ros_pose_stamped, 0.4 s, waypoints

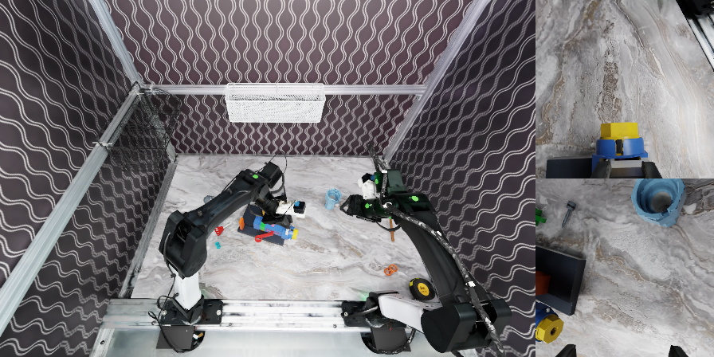R 284 -230 220, 42 32 -85, -6 -92 -38, 54. L 252 -19 184, -22 -60 -77, -95 31 3, 19. Camera -104 45 890, 62 1 -79, 1 -100 0
right_pose: {position: {x: 0.2843, y: -0.2304, z: 0.2200}, orientation: {x: -0.959, y: 0.070, z: -0.205, w: 0.183}}
right_gripper: {position: 0.0541}
left_pose: {position: {x: 0.2522, y: -0.0191, z: 0.1839}, orientation: {x: 0.554, y: -0.759, z: 0.189, w: 0.285}}
left_gripper: {position: 0.0195}

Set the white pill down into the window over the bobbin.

right_gripper: {position: 0.0562}
left_pose: {position: {x: 0.2573, y: -0.0191, z: 0.1892}, orientation: {x: 0.553, y: -0.759, z: 0.203, w: 0.277}}
left_gripper: {position: 0.0000}
